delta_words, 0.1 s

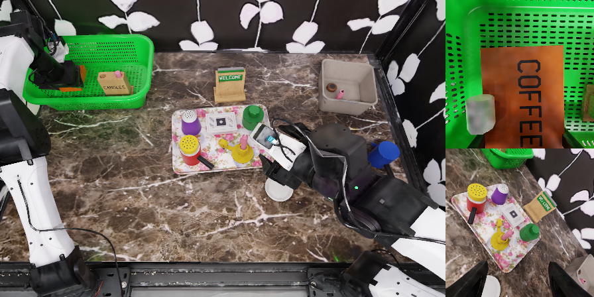R 112 500 265, -44 55 71, 56 -45 70, 65. L -457 653 543, -4 96 28, 100 1 9, 62. Camera 719, 1 89 45, 100 -1 0

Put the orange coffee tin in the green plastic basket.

R right 0 tipaway 0 open 1 L left 4 down 14 away 24 tipaway 6 cw 2 close 12
